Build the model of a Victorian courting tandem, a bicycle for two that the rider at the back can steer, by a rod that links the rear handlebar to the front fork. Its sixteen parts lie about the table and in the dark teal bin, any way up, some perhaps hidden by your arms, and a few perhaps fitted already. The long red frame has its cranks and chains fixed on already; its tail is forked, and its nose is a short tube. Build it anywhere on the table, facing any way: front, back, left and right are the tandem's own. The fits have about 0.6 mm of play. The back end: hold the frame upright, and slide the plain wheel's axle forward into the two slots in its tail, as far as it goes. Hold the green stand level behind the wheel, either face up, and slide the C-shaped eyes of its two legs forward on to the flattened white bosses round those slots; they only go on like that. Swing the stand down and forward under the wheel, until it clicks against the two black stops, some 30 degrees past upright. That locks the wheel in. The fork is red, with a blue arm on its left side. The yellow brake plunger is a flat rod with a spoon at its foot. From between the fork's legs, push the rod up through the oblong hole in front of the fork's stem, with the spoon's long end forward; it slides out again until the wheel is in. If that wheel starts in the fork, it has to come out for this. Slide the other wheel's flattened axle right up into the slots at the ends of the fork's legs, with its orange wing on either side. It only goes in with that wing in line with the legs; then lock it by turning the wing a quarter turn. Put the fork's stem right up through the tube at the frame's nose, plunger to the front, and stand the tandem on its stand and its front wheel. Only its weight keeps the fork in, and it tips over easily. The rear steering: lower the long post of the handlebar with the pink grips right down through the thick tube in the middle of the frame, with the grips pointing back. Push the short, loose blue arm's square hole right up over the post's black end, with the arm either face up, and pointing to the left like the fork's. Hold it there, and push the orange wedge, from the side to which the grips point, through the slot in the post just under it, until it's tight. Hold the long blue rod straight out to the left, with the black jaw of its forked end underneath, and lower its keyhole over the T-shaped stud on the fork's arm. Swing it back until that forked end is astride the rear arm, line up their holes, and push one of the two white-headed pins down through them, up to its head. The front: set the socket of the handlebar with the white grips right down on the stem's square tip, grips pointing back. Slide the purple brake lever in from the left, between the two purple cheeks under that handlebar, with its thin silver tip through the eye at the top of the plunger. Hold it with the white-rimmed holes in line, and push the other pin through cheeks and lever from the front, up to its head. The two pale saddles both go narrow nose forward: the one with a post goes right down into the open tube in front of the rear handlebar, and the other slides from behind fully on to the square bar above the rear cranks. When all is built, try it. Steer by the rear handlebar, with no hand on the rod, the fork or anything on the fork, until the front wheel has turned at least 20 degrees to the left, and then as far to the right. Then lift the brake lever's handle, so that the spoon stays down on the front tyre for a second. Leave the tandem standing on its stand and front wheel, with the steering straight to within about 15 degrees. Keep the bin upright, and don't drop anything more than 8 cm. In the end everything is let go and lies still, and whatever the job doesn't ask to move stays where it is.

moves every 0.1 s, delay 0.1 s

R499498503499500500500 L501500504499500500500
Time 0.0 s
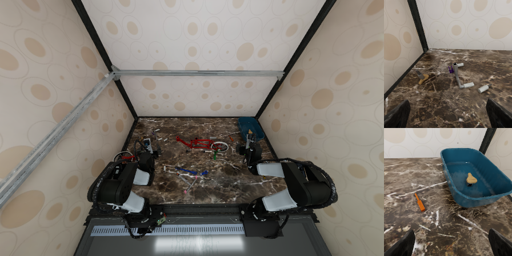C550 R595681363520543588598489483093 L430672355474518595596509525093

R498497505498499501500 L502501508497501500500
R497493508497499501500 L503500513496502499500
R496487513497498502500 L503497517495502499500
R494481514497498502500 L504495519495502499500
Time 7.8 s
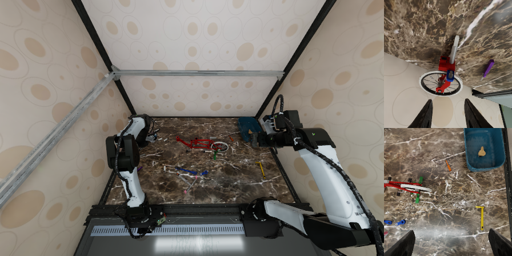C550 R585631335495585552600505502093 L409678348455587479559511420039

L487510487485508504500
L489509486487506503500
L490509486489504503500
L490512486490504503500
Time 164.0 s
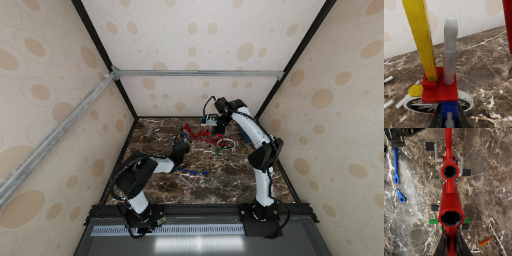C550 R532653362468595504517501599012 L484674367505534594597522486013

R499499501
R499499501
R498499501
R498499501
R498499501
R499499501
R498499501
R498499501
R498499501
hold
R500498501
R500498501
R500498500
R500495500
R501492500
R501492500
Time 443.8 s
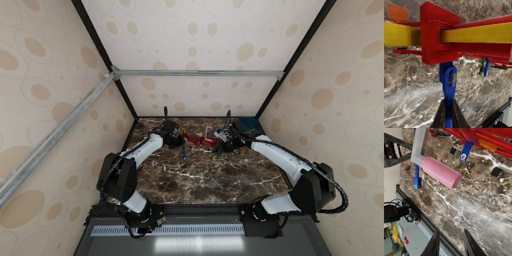C550 R531659333434575505572562532031 L488671352549582531585447506009

L499497507505471500492
L499497508505471500492
L498497508505471500492
L496496508505471500492
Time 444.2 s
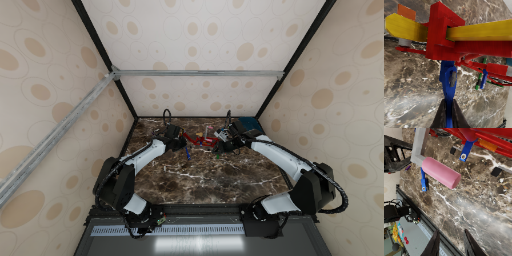C550 R531659333434575505572562532031 L491672353540579546581446523009

L495496508506470499492
L494496508506470499492
L493496508506470499492
L493496508506470499492
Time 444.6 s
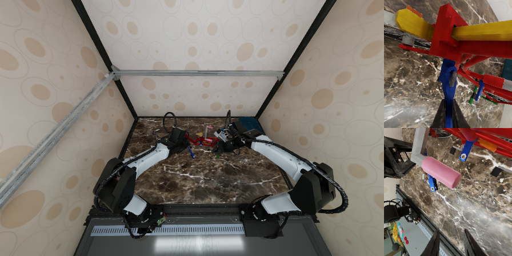C550 R531659333434575505572562532031 L493672354530577557573443538009

L493496509507470499492
L494496511508470499492
L494496512508470499492
L494496512508469499492
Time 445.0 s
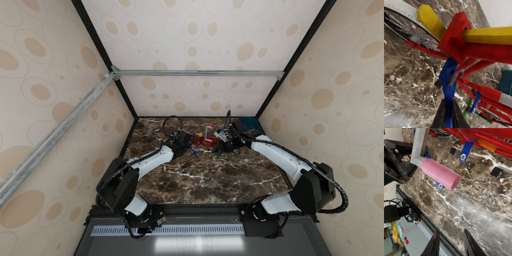C550 R531659333434575505572562532031 L493672356517574566563441550009

L494496512508469499492
L493496511508469499492
L492496510507469500492
L489496508505476501492
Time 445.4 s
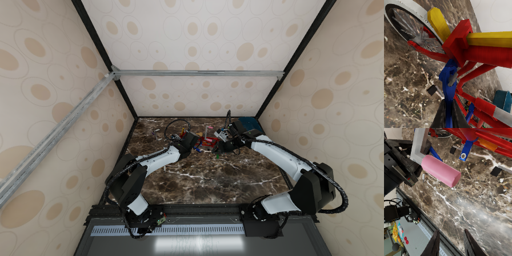C550 R531659333434575505572562532031 L495672358502569572548436560009

L487496505504482501492
L487496501503488502492
L488496501502491503492
L489497501502493504492
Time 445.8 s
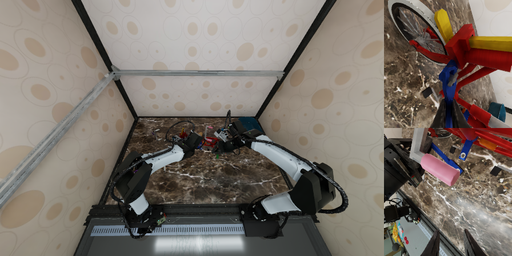C550 R531659333434575505572562532031 L495672359497568573542434563009

L489497501502493504492
L491497501502495504492
L494497501501496503492
L497498501
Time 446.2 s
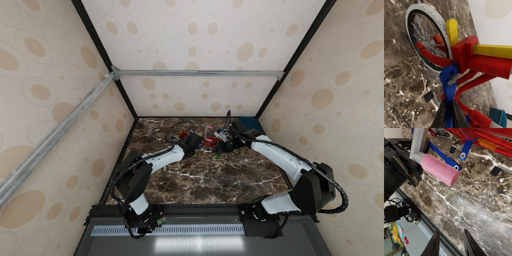C550 R531659333434575505572562532031 L493672359491567574540435564009

L500498501
L501498501
L501498501
L501498501
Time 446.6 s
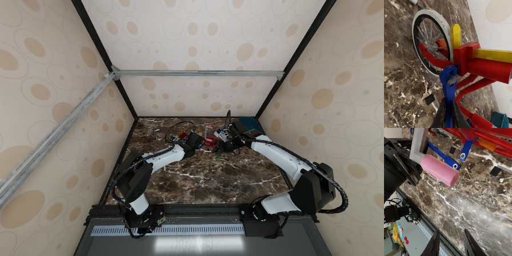C550 R531659333434575505572562532031 L492672359489567573540435565009

L502498501
L502498501
L502498501
L501498501
L501498501
L501498501
L502498501501499499492
L501499501501497498492
L501499502502495498492
L500500502502493498492
L500500501502495498492
L500500500501496499492
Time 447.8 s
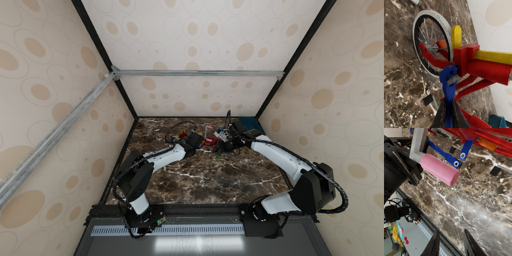C550 R531659333434575505572562532031 L492672360486566574536434566009

hold
hold
hold
hold
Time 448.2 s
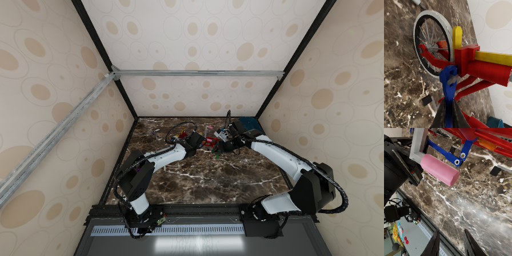C550 R531659333434575505572562532031 L492672360486566574534433566009

hold
L500500500
L501500500500499500492
hold
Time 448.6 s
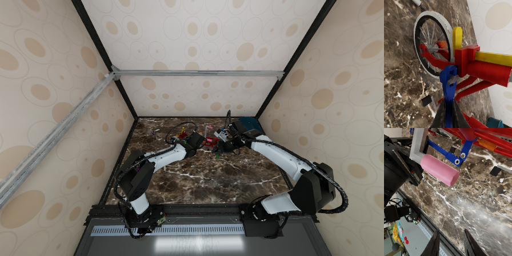C550 R531659333434575505572562532031 L492672360485566574534433567009

hold
hold
hold
L501500500501498499492
L501500501501497499492
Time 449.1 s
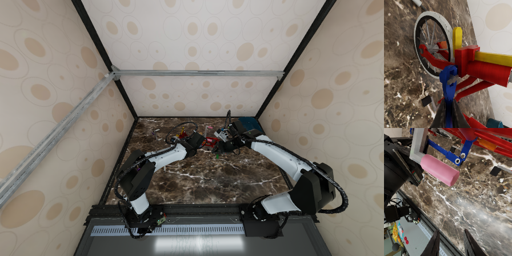C550 R531659333434575505572562532031 L492671360484566574533433567009

L501500501501497500492
hold
hold
hold
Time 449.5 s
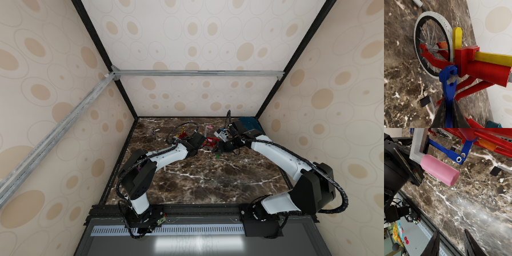C550 R531659333434575505572562532031 L492672360482565574531433567009

hold
L500500500500498500492
L500500501501496500492
L500500502501495500492
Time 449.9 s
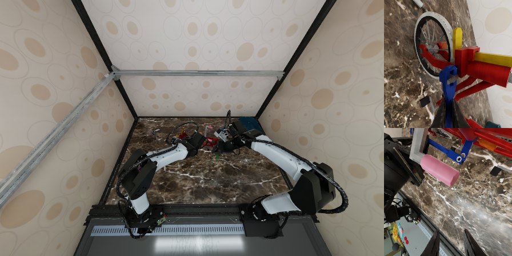C550 R531659333434575505572562532031 L492672360482565574530432567009

L500500502501494499492
L499500501501495499492
L499500500501497499492
hold
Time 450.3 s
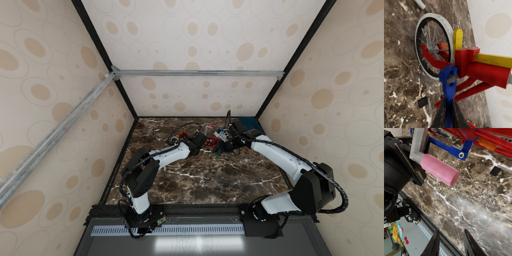C550 R531659333434575505572562532031 L492672361478564573527432568009

hold
hold
L500500500500500500514
hold
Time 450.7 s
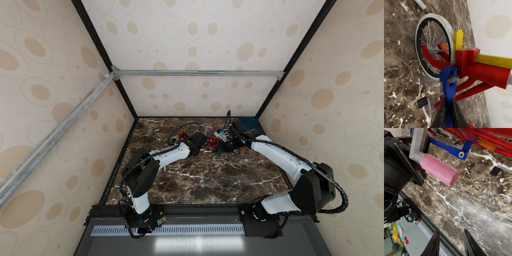C550 R531659333434575505572562532031 L492671361478564573526432568009

hold
L500501500500500500491
L500500500500500500491
L500501500500500500495
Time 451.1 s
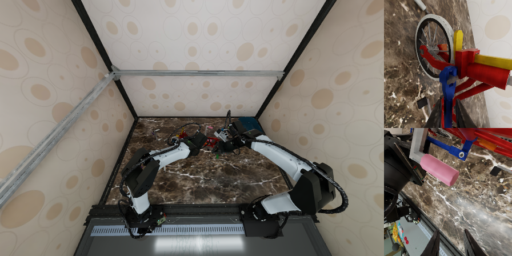C550 R531659333434575505572562532031 L492671361477564573526431568013

hold
hold
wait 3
L500501500500500500519
L500501500500500500519
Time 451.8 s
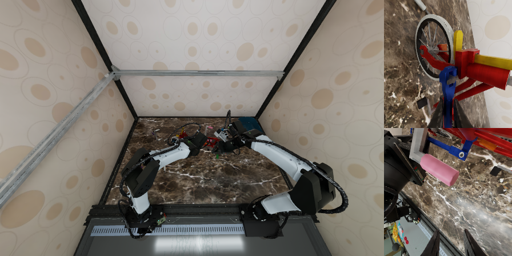C550 R531659333434575505572562532031 L492671361477564573526431568017

L500501500500500500511
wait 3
L501499497
L501496494
L502494491
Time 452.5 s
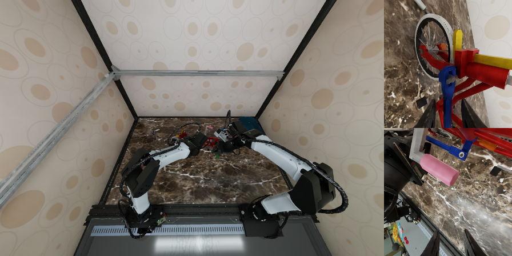C550 R531659333434575505572562532031 L493671361478564574526431568032

L501491489
L500487485
L500482483
L500476482500500500500
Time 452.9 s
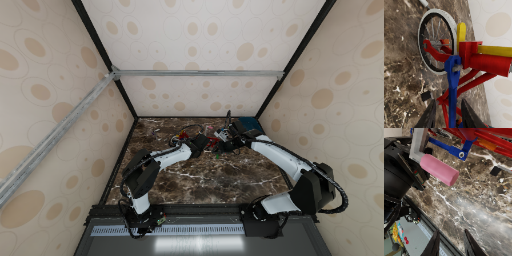C550 R531659333434575505572562532031 L494672358478564573527432568032

L500471482
L498473488
L496479492
L494485496
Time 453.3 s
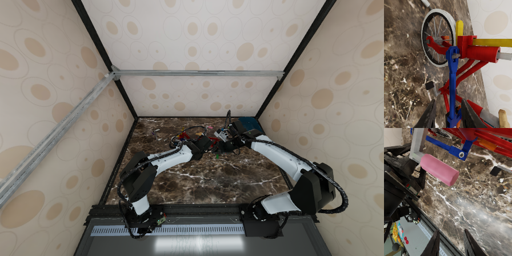C550 R531659333434575505572562532031 L496668353478564573527432568032

L494487497
L495486498
L496486498
L497487499
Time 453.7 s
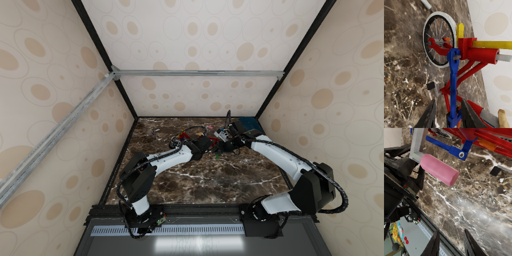C550 R531659333434575505572562532031 L495667353478565573527432568032

L498491500
L499497500
hold
hold
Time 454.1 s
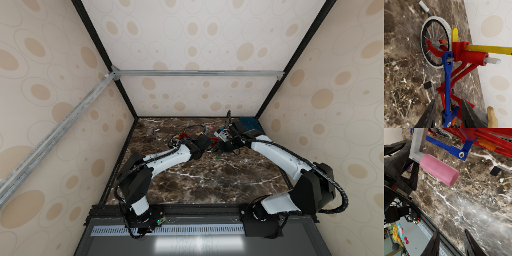C550 R531659333434575505572562532031 L495664353478564574527431568032

hold
L497502501497501501500
L494502501495503502500
L492502500492506504500
L490503499489508504500
L489503497485511504506
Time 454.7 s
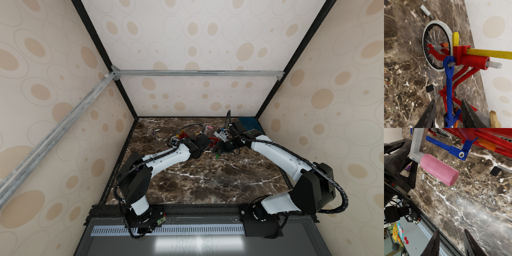C550 R531659333434575505572562532031 L493664353477565572529434569032

L488504496483514504506
L487505493480517504500
L486506491478519503500
L487505488477521502500
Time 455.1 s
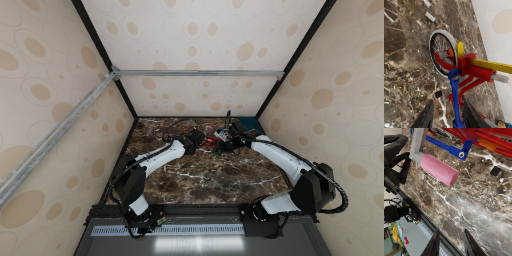C550 R531659333434575505572562532031 L486664353480575563539447576037

L488505486477522501500
L489505482477524501500
L490506481477525500500
L490507480478526499500
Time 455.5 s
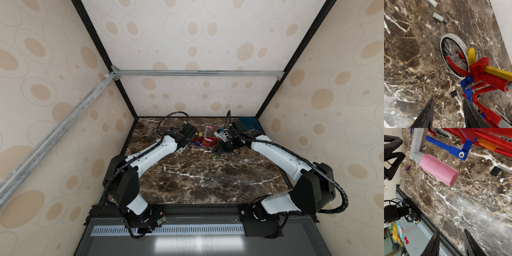C550 R531659333434575505572562532031 L480664351486585551551461577037

L490508480478526499500
L490510479478526499500
L491511479479526498500
L491514479479526498500
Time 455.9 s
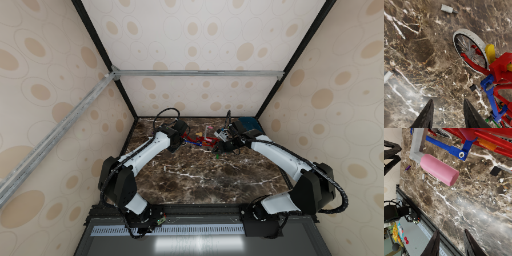C550 R531659333434575505572562532031 L474665347493593536565477572037

L490516479479526498500
L490519480478526498500
L490523481478525498500
L490529481477525498500
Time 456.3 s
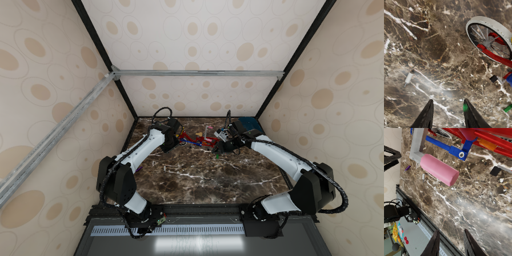C550 R531659333434575505572562532031 L467668342499598519580490559037

L489532480476524498500
L489531480476524497500
L488530480476523496500
L489528479476522495500
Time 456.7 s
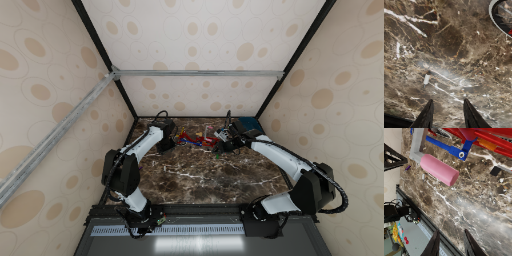C550 R531659333434575505572562532031 L461675339498600502589501545037

L489527478477521494500
L491525478478519492500
L492523478478518491500
L494521478480515490500
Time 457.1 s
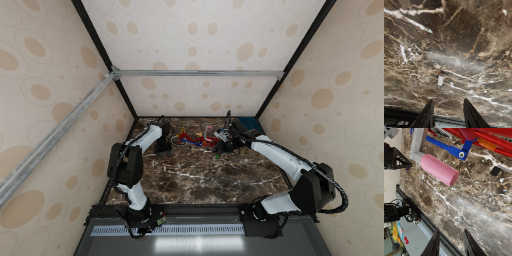C550 R531659333434575505572562532031 L455682335499598483596506526037

L497519479482513491500
L500514481485510491500
L503514481487506493500
L505515482489503494500
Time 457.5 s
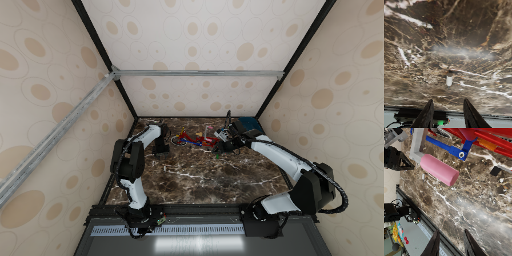C550 R531659333434575505572562532031 L453685333500597474599504515037

L505516483490501495500
L505518482490501495500
L506520483491500495500
L506520484492500495500
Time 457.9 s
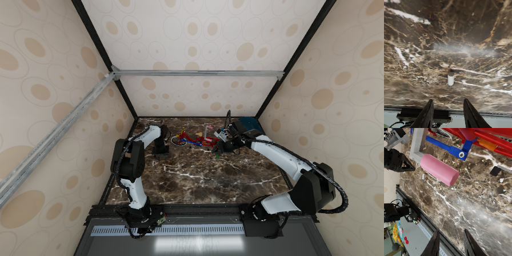C550 R531659333434575505572562532031 L453687331500596472599504513037

L506517486492499495500
L506514488492499495500
L506512489493499495500
L506512488493499495500
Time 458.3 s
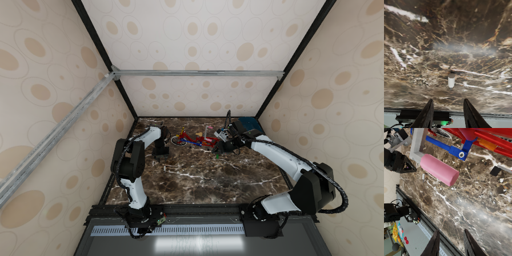C550 R531659333434575505572562532031 L453688331500596472599503512037

L506512488493499495500
L506511487492499495500
L505509489493499496500
L503506493495499497500
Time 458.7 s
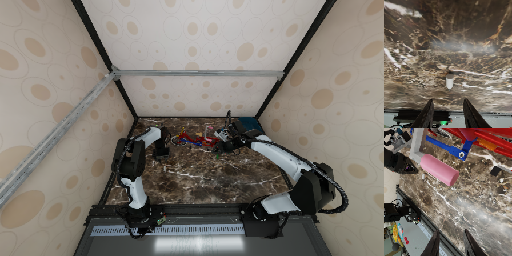C550 R531659333434575505572562532031 L454691329503595468599501513037

L502502495
L501500497
L500499498
L499499498
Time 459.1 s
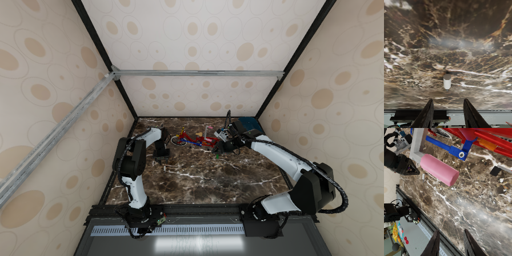C550 R531659333434575505572562532031 L455692328505594466599499513037

L499499499
hold
hold
hold
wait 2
